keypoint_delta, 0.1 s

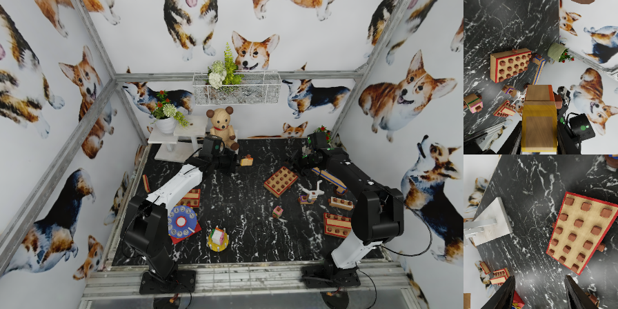R 260 717 553, -43 79 43, 69 60 -41, 52. L 40 647 522, 75 50 43, 19 -79 59, 31. Camera 884, 0 76 65, 100 0 0

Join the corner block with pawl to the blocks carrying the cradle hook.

R538515480550541492527513455 L500500500494524482505476518
